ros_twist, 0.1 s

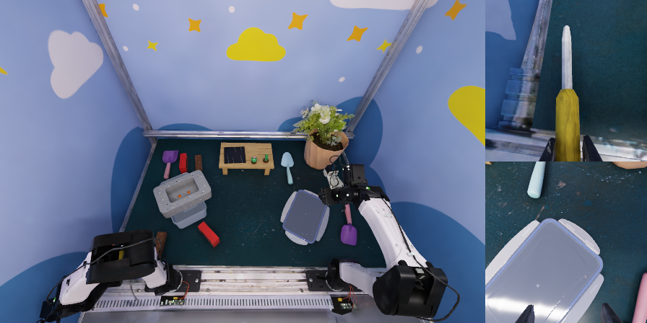R 287 -302 163, 49 8 -87, 17 -99 1, 48. L 51 514 53, 66 13 -74, 9 -99 -9, 18. Camera -121 65 880, 63 -2 -78, -1 -100 2

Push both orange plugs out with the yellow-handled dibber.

right_twist: {linear: {x: 0.000, y: 0.000, z: 0.000}, angular: {x: 0.00, y: 0.00, z: 0.00}}
right_gripper: {position: 0.048}
left_twist: {linear: {x: 0.054, y: -0.038, z: 0.106}, angular: {x: 0.46, y: 0.27, z: -0.46}}
left_gripper: {position: 0.000}
